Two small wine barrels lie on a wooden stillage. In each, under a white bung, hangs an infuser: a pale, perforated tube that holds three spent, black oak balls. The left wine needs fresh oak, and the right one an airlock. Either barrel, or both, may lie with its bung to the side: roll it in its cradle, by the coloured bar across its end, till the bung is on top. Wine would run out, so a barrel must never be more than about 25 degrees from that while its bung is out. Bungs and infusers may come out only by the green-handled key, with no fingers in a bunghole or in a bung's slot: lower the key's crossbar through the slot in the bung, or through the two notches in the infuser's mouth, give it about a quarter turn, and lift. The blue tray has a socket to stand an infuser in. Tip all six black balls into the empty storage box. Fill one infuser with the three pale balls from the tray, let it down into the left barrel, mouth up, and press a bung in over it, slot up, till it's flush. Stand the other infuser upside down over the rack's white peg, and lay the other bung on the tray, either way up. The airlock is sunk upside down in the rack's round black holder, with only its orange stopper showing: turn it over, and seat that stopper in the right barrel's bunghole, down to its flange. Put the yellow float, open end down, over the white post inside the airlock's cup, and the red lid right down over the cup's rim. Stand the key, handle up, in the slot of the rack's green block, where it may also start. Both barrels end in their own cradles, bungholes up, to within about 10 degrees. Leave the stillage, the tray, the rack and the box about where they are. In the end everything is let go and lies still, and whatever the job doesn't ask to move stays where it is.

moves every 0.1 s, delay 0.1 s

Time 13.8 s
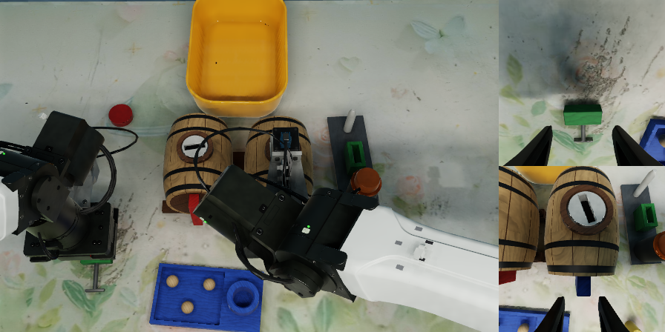C562 R512657319499582557600500501033 L447674313501600507600498503060

L499499489494498501500
L499499489494499501500
L499499489494499501500
L499499490495499501500
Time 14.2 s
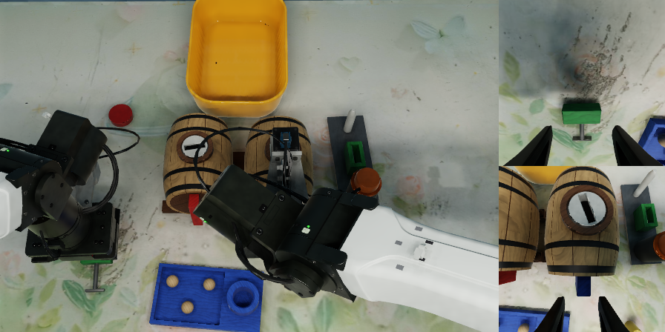C562 R512657319499582557600500501033 L447674312501600505600499503060

L499500491495499501500
L499500493496499501500
L499500496
hold
